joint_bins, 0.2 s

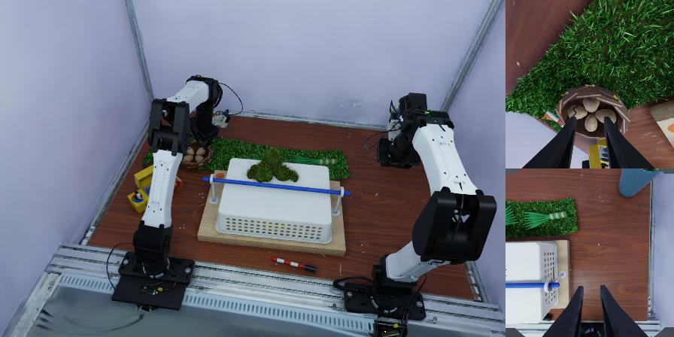R joints 2 74 76 -66 0 2, 292 -294 225, 43 0 -90, 0 -100 0, 26. L joints -5 136 123 -76 -10 33, 466 293 73, 4 16 -99, -62 -77 -15, 40. Camera -440 -13 882, 70 9 -71, 15 -99 1

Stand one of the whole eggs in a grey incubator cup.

128 128 128 128 128 128 72 128 130 123 135 128 128 111
